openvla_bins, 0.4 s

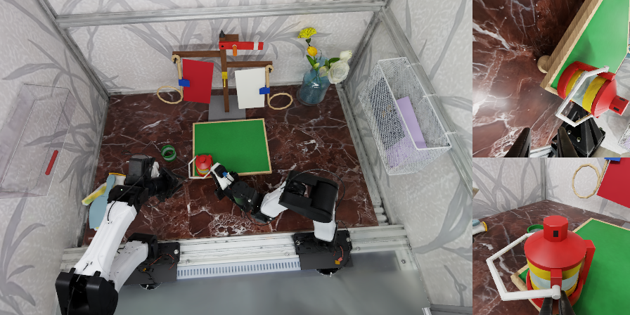R -87 57 956, -70 -54 47, 70 -64 31, 8. L -194 83 915, 52 -7 85, 48 -80 -36, 26. Camera 987, -1 -45 -89

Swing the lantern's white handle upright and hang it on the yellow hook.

128 128 128 128 128 128 0 127 132 136 133 144 128 70
